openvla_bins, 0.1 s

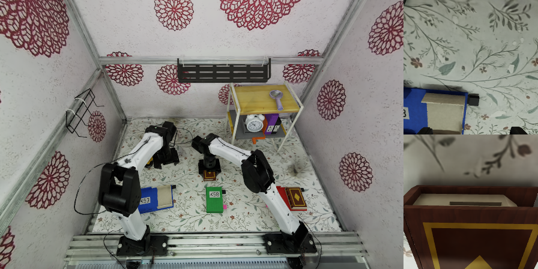R 40 211 942, 2 75 67, 100 -6 4, 66. L -163 147 854, -1 61 79, 96 -22 18, 61. Camera 880, 0 -64 -77

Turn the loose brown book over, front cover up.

129 128 128 128 128 128 151 128 128 128 128 128 128 165
